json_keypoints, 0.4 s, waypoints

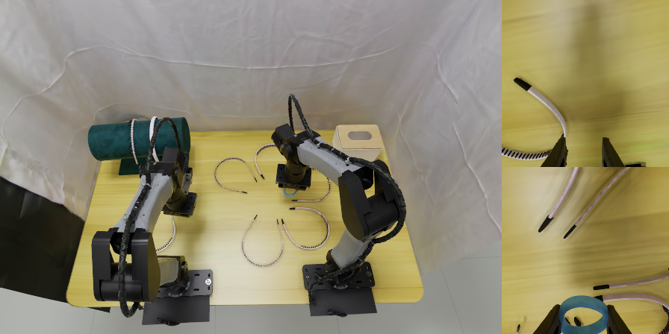R 262 -117 66, 0 0 -100, -19 -98 0, 39. L 189 216 76, 1 -1 -100, -19 -98 1, 32. Camera -161 26 925, 51 -2 -86, -5 -100 0
{"right": {"points": [262.2, -116.9, 186.1, 267.8, -87.8, 66.0, 256.6, -146.1, 66.1]}, "left": {"points": [188.6, 216.5, 196.3, 184.4, 190.2, 76.5, 194.2, 241.0, 76.2]}}

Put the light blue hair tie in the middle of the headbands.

{"right": {"points": [265.0, -59.3, 166.3, 264.3, -34.2, 45.9, 263.0, -87.6, 46.7]}, "left": {"points": [155.0, 271.8, 197.6, 156.6, 243.4, 77.5, 152.8, 300.8, 77.7]}}
